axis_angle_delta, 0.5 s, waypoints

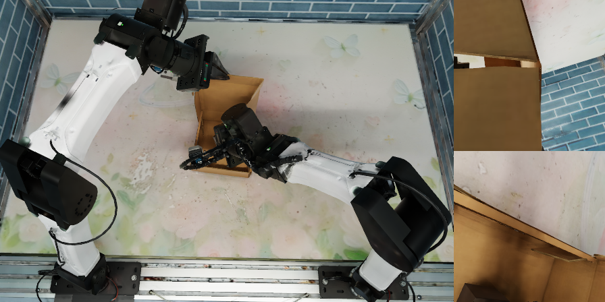R 333 35 61, 46 50 -74, 74 24 62, 0. L 394 20 242, 11 -72 -68, 96 -10 26, 2. Camera 0 9 839, 36 0 -93, 2 -100 0

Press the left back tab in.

right position: 2.3 1.5 -0.7; rotation: 0.12 -0.99 0.02 5.2
left position: 0.0 0.0 0.0; rotation: 0.58 -0.46 -0.67 0.4; gripper: 0.0
